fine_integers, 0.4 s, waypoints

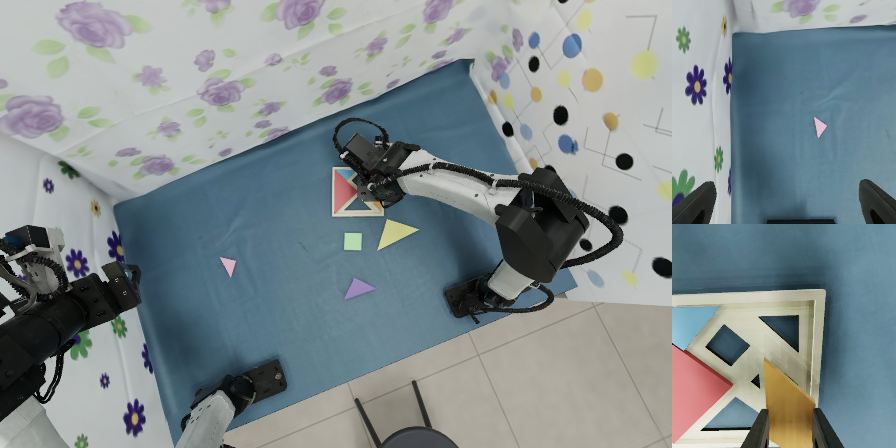R 321 -151 38, 13 -6 -99, -39 -92 1, 28. L 272 356 312, 44 -1 -90, 0 -100 2, 94. Camera 141 25 807, 18 -7 -98, -36 -93 0
32096,-15104,3772,30408,-6084,2107,2781,27155,35622,31152,30461,135,7031,9400

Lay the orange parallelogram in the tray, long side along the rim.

31841,-15136,2753,30466,-5784,2051,2270,27150,35617,31162,30458,136,7035,9400
